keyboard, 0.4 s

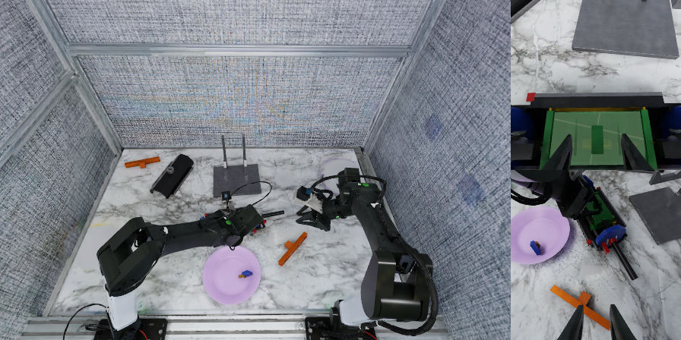R 146 717 414, -73 66 16, 22 0 98, 26. L -88 814 458, -16 71 69, 98 1 22, 45. Camera 887, 0 76 65, 100 -1 0

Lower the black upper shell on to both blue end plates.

R> x1 L> a3 r22 w1
